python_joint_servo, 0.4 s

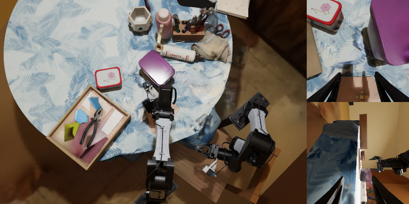R joints 115 131 26 77 80 -60, 33 12 14, 82 56 -9, 10 1 100, 60. L joints -45 107 78 -32 -19 -34, 357 26 95, 55 -9 -83, -13 -99 2, 73. Camera 148 192 1387, 14 -12 -98, -65 -76 -1
right.servo_j([2.010, 2.281, 0.446, 1.340, 1.388, -1.045])
right.gripper.move(0.060)
left.servo_j([-0.793, 1.872, 1.363, -0.567, -0.336, -0.592])
left.gripper.move(0.073)

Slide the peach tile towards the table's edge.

right.gripper.move(0.059)
left.servo_j([-0.798, 1.916, 1.365, -0.598, -0.322, -0.595])
